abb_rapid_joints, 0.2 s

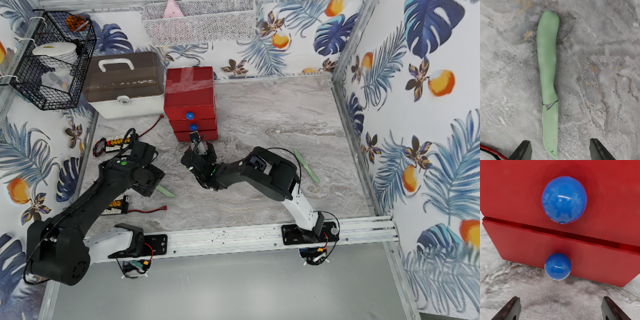R joints 60 123 68 24 44 20, 361 85 59, 91 18 -38, 22 -97 5, 64. L joints -18 67 40 -50 -3 -72, 212 244 67, 24 -2 -97, 78 -59 21, 49. Camera -147 -48 909, 45 -3 -89, -7 -100 -1
T_ROB_R: MoveAbsJ [60.3,123.4,67.5,24.3,44.1,19.9], vmax, fine, tool0;
T_ROB_R: g_MoveTo 64.3;
T_ROB_L: MoveAbsJ [-18.1,66.7,40.4,-49.7,-2.9,-71.9], vmax, fine, tool0;
T_ROB_L: g_MoveTo 49.4;

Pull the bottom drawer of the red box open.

T_ROB_R: MoveAbsJ [59.9,128.9,72.3,27.8,47.8,22.1], vmax, fine, tool0;
T_ROB_R: g_MoveTo 66.1;
T_ROB_L: g_MoveTo 49.7;
